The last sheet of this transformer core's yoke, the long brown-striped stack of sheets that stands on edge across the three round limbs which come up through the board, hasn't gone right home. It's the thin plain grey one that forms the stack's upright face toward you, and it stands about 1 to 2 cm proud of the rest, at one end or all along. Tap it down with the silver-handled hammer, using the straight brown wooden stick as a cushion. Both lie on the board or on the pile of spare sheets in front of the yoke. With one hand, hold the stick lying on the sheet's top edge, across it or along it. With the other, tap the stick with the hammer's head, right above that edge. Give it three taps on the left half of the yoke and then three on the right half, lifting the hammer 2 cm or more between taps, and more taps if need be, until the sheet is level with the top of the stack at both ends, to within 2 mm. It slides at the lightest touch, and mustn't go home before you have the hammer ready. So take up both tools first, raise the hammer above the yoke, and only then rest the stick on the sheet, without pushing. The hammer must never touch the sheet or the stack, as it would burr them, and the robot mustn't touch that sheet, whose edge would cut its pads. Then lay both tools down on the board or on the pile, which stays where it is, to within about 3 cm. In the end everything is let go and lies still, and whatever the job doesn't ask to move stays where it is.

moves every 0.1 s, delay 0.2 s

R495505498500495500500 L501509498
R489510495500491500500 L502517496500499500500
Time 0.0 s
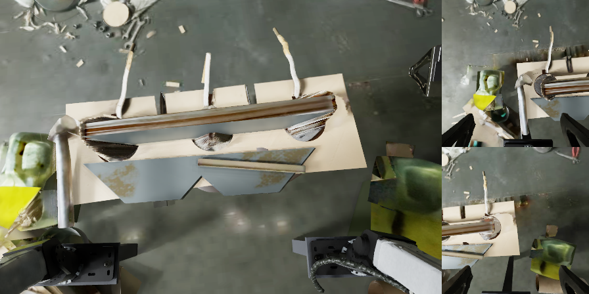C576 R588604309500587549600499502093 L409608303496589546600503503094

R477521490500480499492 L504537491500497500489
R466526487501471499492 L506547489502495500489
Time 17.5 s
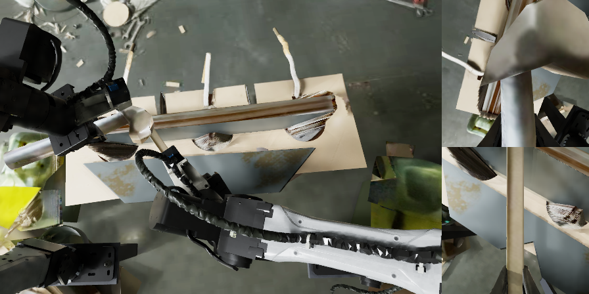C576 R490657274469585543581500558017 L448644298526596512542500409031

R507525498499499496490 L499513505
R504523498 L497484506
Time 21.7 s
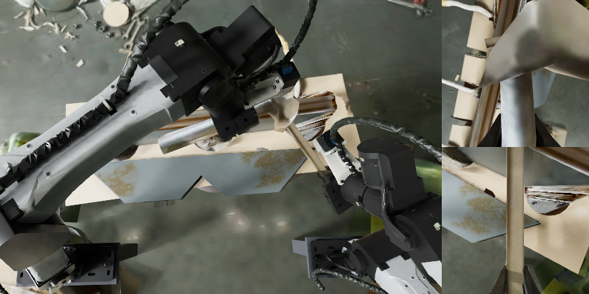C576 R558658281475587543583496555017 L514636302532594509538496408031

R491494501503495505490 L497497514505496502490
R492494501503496504490 L498496515505496502490
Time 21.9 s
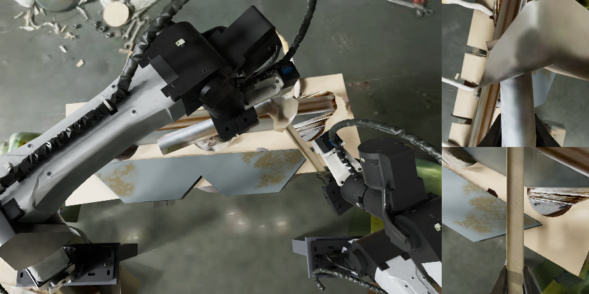C576 R557658281474586543583496556017 L513636302530595509539496408031

R492494502503497504490 L498496515506496501490
R492494502503497504490 L498497515506496501490
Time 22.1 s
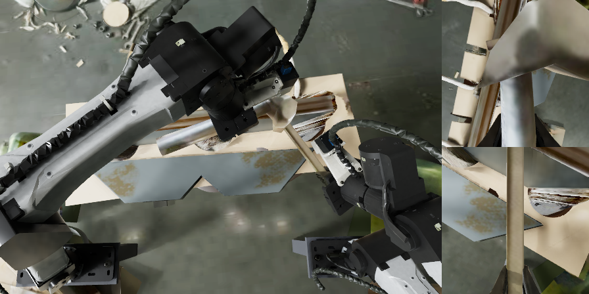C576 R557658281474586543582496557017 L513636302530595509539496408031

R493494502503497504490 L498498514506497501490
R493494502503497504490 L498498515506497501490
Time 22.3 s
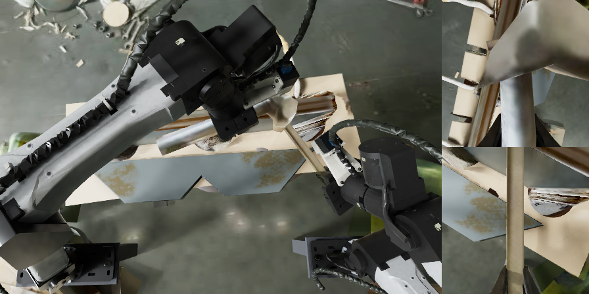C576 R557658281474586543582496557017 L513635302530595509539496408031

R493494502503497504490 L498498514506497501490
R493494502503497504490 L498498514506497501490
R493494502503497504490 L498498514506497501490
R493494502503497504490 L498498515506497501490
R493501502503497504490 L501499519506497501490
R493508502503497504490 L504501522506497501490
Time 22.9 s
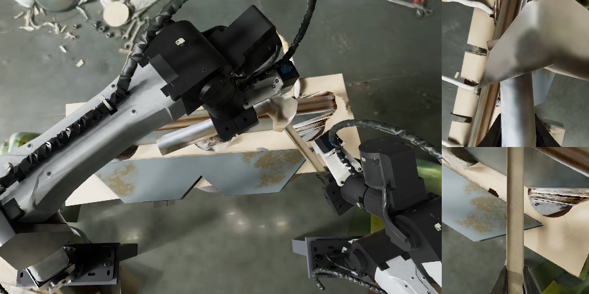C576 R557658281474586543582496557017 L513635302530595509539497408031

R493512502502497504490 L505511521505497501490
R493511502502497504490 L502522518505497501490
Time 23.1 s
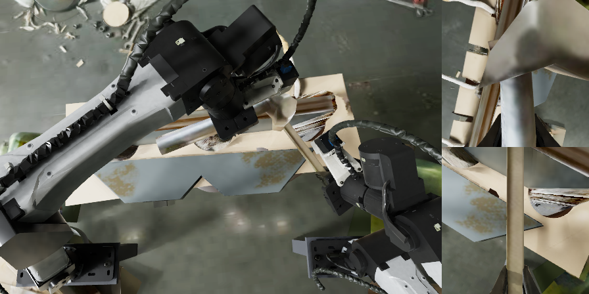C576 R557660281473586543582497557017 L514636303530595510539497408031

R494508500501498503490 L499532515504497501490
R496506498 L497540513504497501490
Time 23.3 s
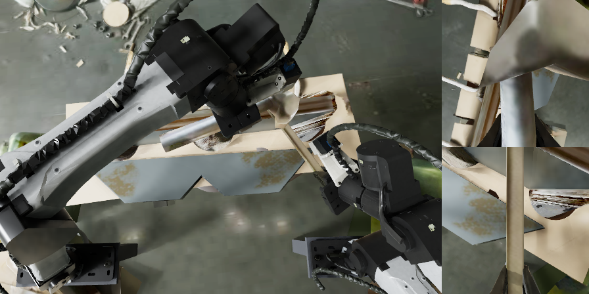C576 R556661282472585545582496557017 L515637304530595511539498408031

R498504496 L497538513505497500490
R499504496 L500532515507497498490
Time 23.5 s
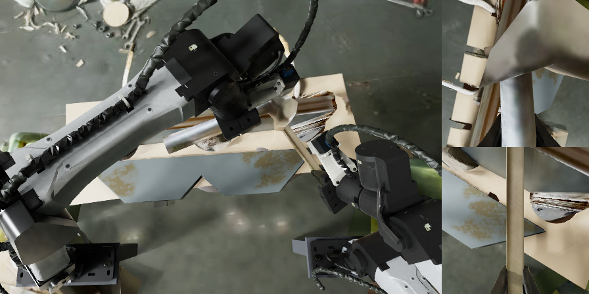C576 R556662283471584546582496558017 L514649303526596508540497408031

R498504495 L503500517508497496490
R498504495 L502481517508497497490
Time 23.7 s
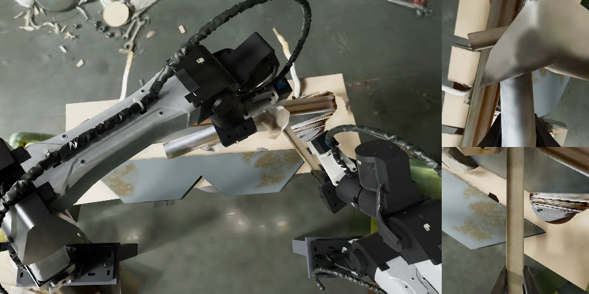C576 R556662283471584547582496558017 L514652303527596508539496408031

R498504495 L500466515506497499490
R499504495 L499454514506497499490
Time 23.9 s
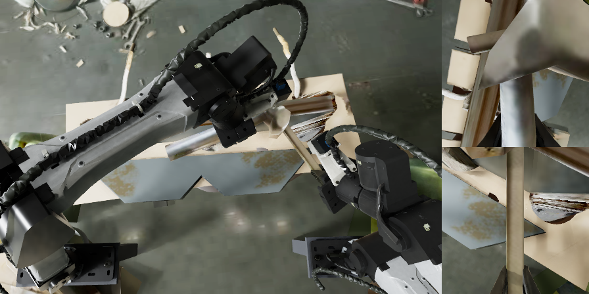C576 R556662283471584547582496558017 L514652304529595509539497408031

R498503495 L499470513505497499490
R499504495 L497497511504497501490
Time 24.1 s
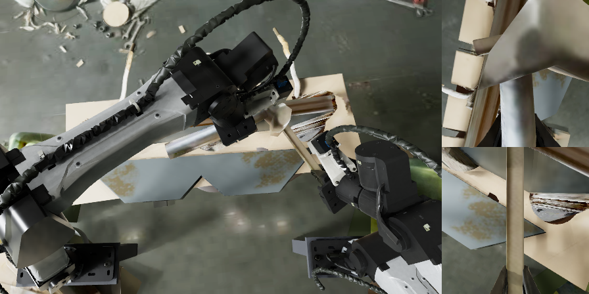C576 R556662283471584547582496558017 L515646305530595511539498408031

R499503495 L492524507501497504490
R499502495 L491534506501497504490
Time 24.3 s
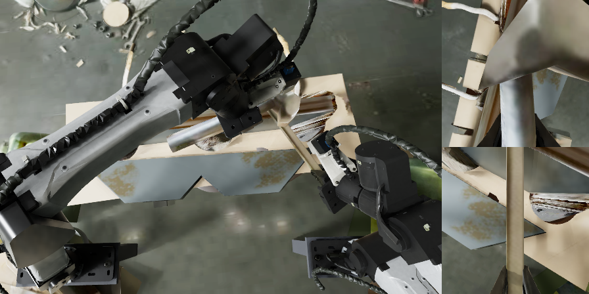C576 R556662283471584547582496558017 L516643306532594513539499408031

R499502495 L494535509502497503490
R499502495 L498530512505497500490
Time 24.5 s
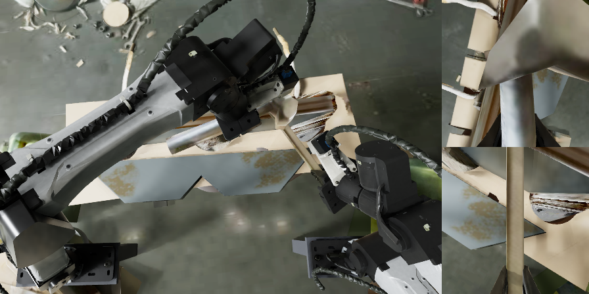C576 R556662283471584547582496558017 L515648304529595510540498408031

R499501495 L502501516506497498490
R498501495 L502481516506497498490
